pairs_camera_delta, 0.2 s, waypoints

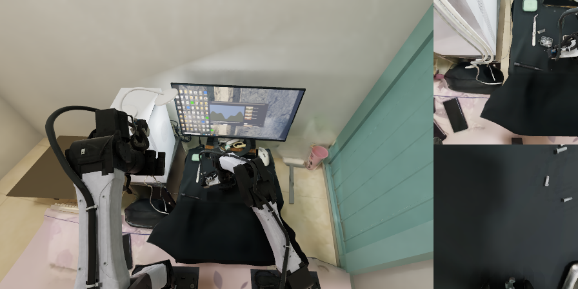R 37 219 1001, 3 65 76, -14 -75 64, 21. L -208 60 581, 2 17 99, 100 2 -3, 92. Camera 930, -1 -63 -78

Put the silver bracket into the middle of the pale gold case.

R: position x=-1 y=+1 z=+1 rotation rx=-0.3 ry=+0.0 rz=+0.0 grip=-19 | L: position x=+0 y=+0 z=+0
